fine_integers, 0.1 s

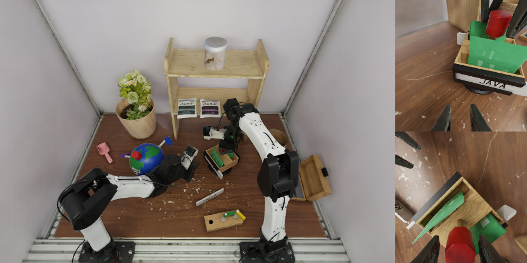R 385 -155 153, 5 24 -97, 97 -23 -1, 47. L 337 -30 102, 65 -62 -44, -69 -72 0, 25. Camera -125 -42 883, 64 0 -77, 0 -100 0
38537,-15489,15295,-23290,-18384,-2835,4654,33733,-2982,10221,21988,-8862,13770,2478

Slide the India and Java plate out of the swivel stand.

38542,-15487,15302,-23290,-18385,-2839,1404,33734,-2966,10231,21995,-8861,13772,2558
